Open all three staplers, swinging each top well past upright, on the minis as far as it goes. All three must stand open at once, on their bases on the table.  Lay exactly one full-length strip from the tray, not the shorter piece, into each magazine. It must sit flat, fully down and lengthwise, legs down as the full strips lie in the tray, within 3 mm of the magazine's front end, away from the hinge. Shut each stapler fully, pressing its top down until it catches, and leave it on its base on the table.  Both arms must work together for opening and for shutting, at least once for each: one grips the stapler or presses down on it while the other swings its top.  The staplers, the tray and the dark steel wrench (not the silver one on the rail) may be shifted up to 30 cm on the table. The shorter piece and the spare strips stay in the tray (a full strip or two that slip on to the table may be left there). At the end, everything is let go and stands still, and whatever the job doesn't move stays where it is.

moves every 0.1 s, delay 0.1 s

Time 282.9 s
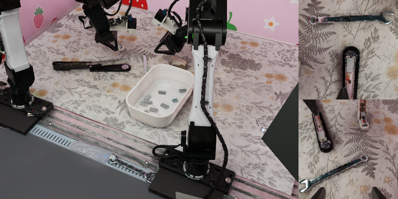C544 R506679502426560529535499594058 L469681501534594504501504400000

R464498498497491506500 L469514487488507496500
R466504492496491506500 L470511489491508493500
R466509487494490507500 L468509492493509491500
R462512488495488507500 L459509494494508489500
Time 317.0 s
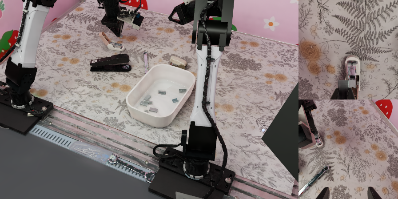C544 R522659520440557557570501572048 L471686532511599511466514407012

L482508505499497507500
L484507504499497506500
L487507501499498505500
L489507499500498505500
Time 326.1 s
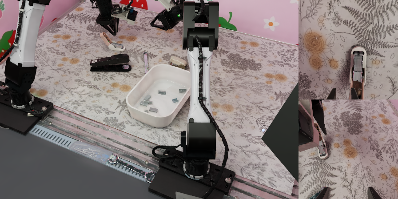C544 R503671531429554545553498585048 L466685537522597508474513404019

R459525494499486504500 L475470496492505484500
R460525494499486504500 L476471492491505484500
R460526493499486504500 L476471490490505482500
R462525490498487504500 L477471488491504482500
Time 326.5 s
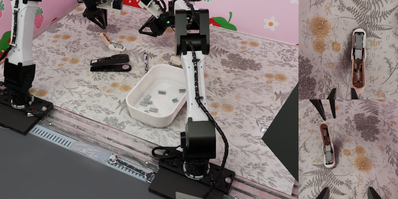C544 R491679532422551536541497591048 L457680539534594499476508403019

R467523488497488504500 L480471488492504483500
R477515489497491503500 L490474488495504486500
R482511490498493503500 L492475487495504485481
R485510490498494502500 L491475488495504484481
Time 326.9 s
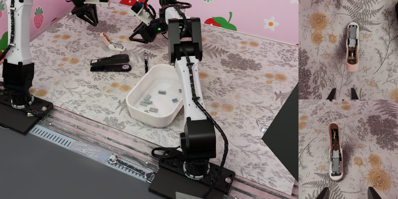C544 R482686531418550529532498595048 L449677539546589491477502403012

R484510490498494503500 L488475490496503483495
R485511491497494502500 L490477491497502486500
R485511491497494502500 L495481490497504485500
R487509491497495502500 L498484488496505484500
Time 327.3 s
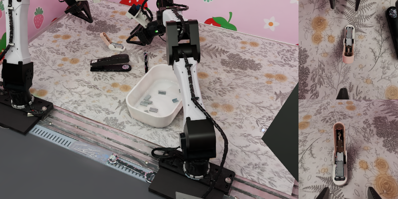C544 R479688531417549526528497596048 L445674539555582487477500403000

R489509489496496502500 L497487489495505482500
R490508489496496502500 L496490490495504484500
R492508490496497502500 L497494491494504483500
R494508491496497502500 L498496491494504480500
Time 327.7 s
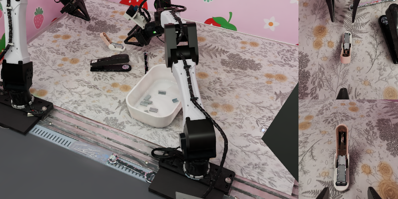C544 R477688530416548525526496597048 L443671538565574483474501403000

R495509492496498502500 L499496492495503483500
R495509492496498501500 L500494493496502487500
R496509492496498501500 L503493491497502491500
R496507493496498501500 L504493491496501494500
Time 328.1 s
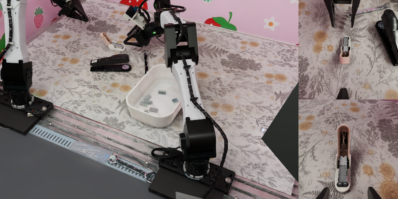C544 R477689530415548524525496597048 L442672538572566481473502404000

R497507494496498501500 L503495491496501495500
R499507495497499500500 L502496491496501496500
R500502498 L502497493496500496500
R500494500 L501499495497500498500
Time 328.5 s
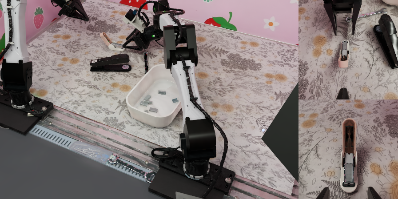C544 R476692528415548520524501597048 L442670537574563479472502404000

R500493501 L500500497
R500493501 L499502497
R500493501 L499502498
R500493501 L499502499
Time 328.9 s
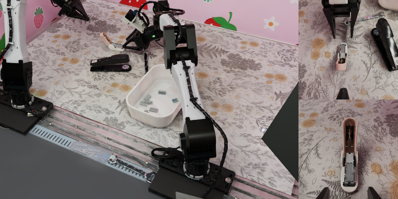C544 R476692528415548520523501597048 L443670536575562478471500404000

R500493501
R500493501
R500493501
R500494501
R500494501
R500494501
R500493502
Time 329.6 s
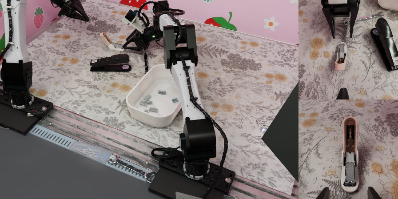C544 R476693528415548520523501597048 L443670535575562477471500404000

R500494502
R500496502
R500497502
R500497501
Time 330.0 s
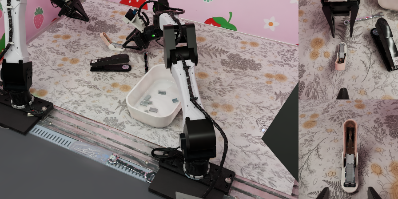C544 R476692528415548520523501597048 L443670535575562477471500404000

R500497501
R500498501
hold
hold
R500502501
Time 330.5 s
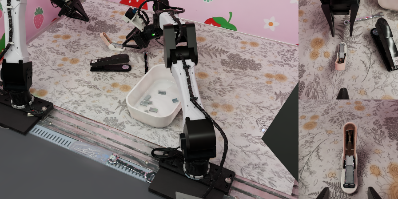C544 R476690528414548521523500597048 L443670535575562477471500404000

R500502501
R495509503500501500500
R489516504500502500500
R485522505
R484529504497503500500
R488530504497504499500
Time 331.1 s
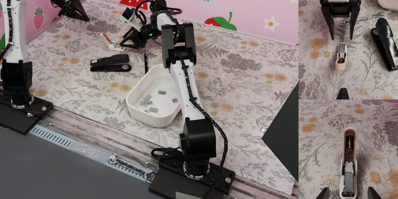C544 R472690529414546522523497597048 L443670536575562477471500404000

R493535504496505499500
R500537503494505498500
R503532502494504498500
R504528503495503499500
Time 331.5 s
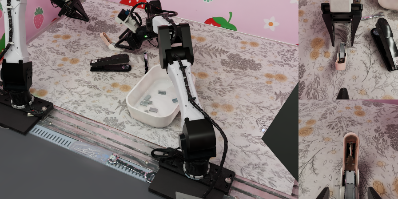C544 R468692529414545523524496597048 L443670536576562477472500404000

R504528502495503499500
R504528502495503499500
R504529501495503498500
R504528500495502498500
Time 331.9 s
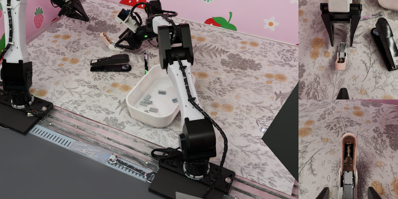C544 R468693530414545524525497597048 L443670536575562477472500404000

R503520500496502498500
R502508500
R501497501
R504498500
